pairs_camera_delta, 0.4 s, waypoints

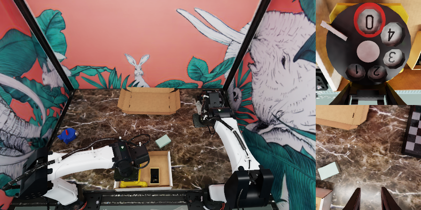R 205 80 815, -9 18 98, 98 -14 12, 29. L -133 340 740, -1 70 72, 100 0 1, 53. Camera 870, 0 -64 -77

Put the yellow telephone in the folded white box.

R: position x=+0 y=+0 z=+0 grip=-1 | L: position x=-9 y=-22 z=+11 rotation rx=+4.0 ry=-0.3 rz=-0.7 grip=-23
